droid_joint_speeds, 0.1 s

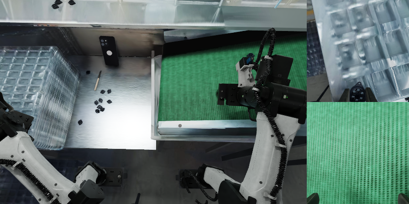R joints -14 76 98 -83 -7 -11, 276 -277 312, 49 0 -87, -1 -100 -1, 94. L joints 48 66 82 -75 -16 -24, 133 448 287, 12 55 -83, 97 -23 -1, 19. Camera 7 -5 843, 40 0 -92, 2 -100 1

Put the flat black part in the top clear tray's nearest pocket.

[0.00, 0.00, 0.00, 0.00, 0.00, 0.00, 0.00, 0.02, 0.00, 0.00, 0.01, 0.01, 0.02, 0.93]
